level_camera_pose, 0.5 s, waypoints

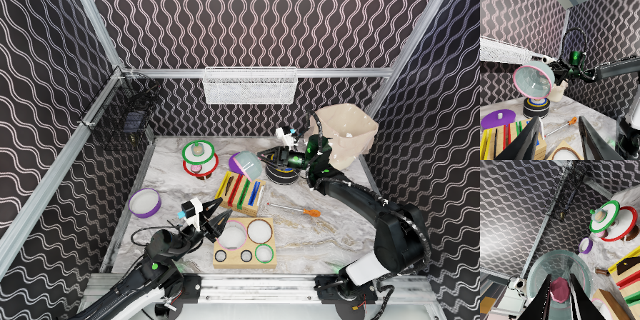R 65 556 472, -98 2 20, 10 89 44, 21. L -55 584 296, 75 -21 63, 60 -20 -78, 48. Camera 870, -1 77 63, 100 1 0
R516639368402502520510589544021 L486646324575479563560480422048

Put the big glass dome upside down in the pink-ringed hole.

R513631350402481502483594530000 L493634317570472566563482425049
